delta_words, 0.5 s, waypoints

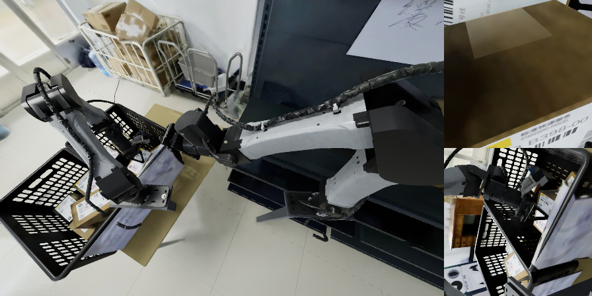R -170 404 249, -78 50 39, 55 83 4, 92. L -469 693 325, 28 91 -30, 75 -40 -53, 87. Camera 552, -3 88 48, 100 3 0

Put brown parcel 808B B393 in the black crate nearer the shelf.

R right 0 tipaway 0 open 1 L right 39 up 15 away 19 tipaway 1 ccw 2 tipright 1 close 1
